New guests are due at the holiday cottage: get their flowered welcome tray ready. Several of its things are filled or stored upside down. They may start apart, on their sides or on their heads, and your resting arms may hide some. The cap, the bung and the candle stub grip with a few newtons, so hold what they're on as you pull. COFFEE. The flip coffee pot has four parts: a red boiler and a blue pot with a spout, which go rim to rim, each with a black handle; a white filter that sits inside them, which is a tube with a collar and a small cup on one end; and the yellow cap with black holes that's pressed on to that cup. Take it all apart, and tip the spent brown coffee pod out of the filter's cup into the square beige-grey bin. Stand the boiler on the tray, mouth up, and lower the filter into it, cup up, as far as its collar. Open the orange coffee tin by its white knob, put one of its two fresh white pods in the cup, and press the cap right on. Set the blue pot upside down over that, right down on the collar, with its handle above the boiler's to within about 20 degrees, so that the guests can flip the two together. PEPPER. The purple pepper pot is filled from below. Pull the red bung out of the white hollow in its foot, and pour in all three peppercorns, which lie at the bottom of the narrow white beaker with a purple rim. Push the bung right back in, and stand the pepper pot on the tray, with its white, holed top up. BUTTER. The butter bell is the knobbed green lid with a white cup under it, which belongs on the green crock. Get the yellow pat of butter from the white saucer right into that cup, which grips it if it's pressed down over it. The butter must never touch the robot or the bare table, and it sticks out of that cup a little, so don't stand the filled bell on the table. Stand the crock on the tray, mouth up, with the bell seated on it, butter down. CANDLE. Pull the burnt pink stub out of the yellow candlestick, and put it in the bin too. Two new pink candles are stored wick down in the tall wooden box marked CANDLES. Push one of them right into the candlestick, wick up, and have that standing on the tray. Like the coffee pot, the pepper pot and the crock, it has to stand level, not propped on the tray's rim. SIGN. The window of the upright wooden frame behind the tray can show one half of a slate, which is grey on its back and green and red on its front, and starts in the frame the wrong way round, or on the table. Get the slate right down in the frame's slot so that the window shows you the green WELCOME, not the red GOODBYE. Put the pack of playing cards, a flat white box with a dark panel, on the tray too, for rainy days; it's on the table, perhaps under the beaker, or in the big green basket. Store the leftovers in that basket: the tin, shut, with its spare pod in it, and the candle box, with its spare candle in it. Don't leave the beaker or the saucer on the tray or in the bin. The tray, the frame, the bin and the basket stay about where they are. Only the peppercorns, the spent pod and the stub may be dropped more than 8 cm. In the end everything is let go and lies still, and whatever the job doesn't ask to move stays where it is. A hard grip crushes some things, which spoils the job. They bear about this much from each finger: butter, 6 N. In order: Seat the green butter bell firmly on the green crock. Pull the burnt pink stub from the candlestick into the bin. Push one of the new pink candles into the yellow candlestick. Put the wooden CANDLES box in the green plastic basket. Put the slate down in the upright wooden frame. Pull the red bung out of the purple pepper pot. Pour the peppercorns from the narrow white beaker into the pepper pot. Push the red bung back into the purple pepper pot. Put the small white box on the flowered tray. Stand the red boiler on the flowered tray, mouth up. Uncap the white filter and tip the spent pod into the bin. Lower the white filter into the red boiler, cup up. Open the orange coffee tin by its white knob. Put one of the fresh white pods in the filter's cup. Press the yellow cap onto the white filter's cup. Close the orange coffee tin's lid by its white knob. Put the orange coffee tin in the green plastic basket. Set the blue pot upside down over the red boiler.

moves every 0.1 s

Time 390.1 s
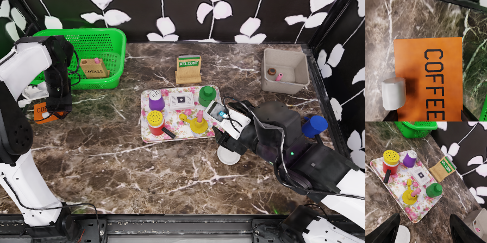C564 R526632319457555571556455569065 L402663343466593490475501597062

L497457511501530502490
L494463513500530503490
L492465515501530503490
L490468520502530503490
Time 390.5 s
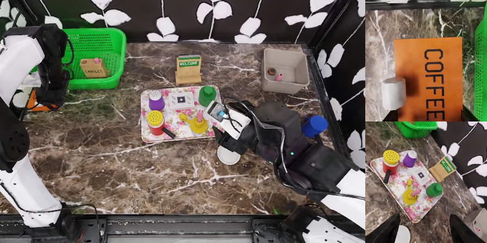C564 R526632319457555571556455569065 L402655346465594498503503600062

L490471522503530503490
L490474526504530503490
L489476530505530503490
L489477533507530502490
